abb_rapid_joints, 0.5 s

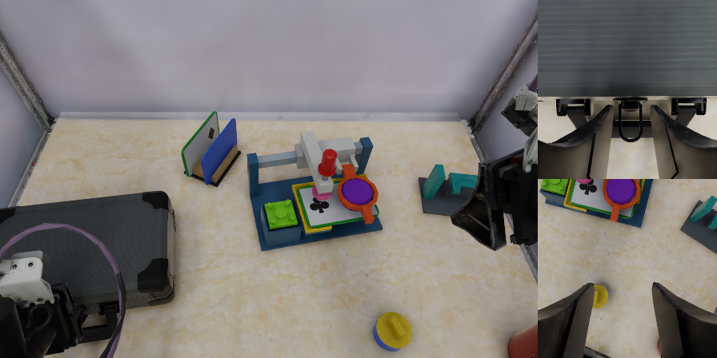R joints -3 61 81 -61 -20 -19, 267 -273 321, 71 32 -63, 42 -91 1, 52. L joints 2 24 13 -23 -5 -4, 216 329 87, 82 12 -56, 15 -99 1, 34. Camera 8 5 719, 61 -2 -79, -1 -100 2
T_ROB_R: MoveAbsJ [-2.7,61.0,81.3,-61.3,-20.0,-18.8], vmax, fine, tool0;
T_ROB_R: g_MoveTo 52.0;
T_ROB_L: MoveAbsJ [2.4,23.7,13.4,-22.9,-4.6,-3.9], vmax, fine, tool0;
T_ROB_L: g_MoveTo 34.3;

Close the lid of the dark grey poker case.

T_ROB_R: g_MoveTo 51.4;
T_ROB_L: MoveAbsJ [-0.3,19.8,30.5,-45.6,-6.8,-5.6], vmax, fine, tool0;
T_ROB_L: g_MoveTo 33.7;
